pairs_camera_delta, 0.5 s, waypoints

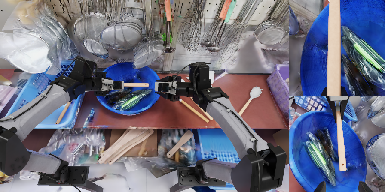R 60 -39 713, -82 -11 56, 8 -99 -7, 45. L -141 -53 773, 57 -5 82, -2 100 7, 14. Camera 825, 2 -56 -83

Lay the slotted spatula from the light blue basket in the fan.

R: position x=+0 y=+0 z=+0 rotation rx=+0.3 ry=-0.1 rz=+0.0 grip=+1 | L: position x=+12 y=-3 z=-10 rotation rx=-0.4 ry=+0.4 rz=+2.9 grip=-14
